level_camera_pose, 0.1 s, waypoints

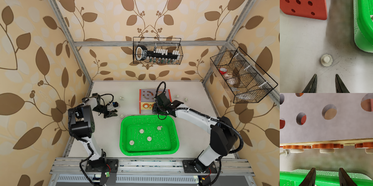R 107 747 449, -26 84 47, 94 34 -8, 40. L -194 806 455, 69 71 12, 17 0 -99, 32. Camera 875, -1 77 63, 100 1 0
R527687362474584547594534492040 L451702364569571512517500401032

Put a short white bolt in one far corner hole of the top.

R527687362472584547593535493040 L456706364569571512516501401033
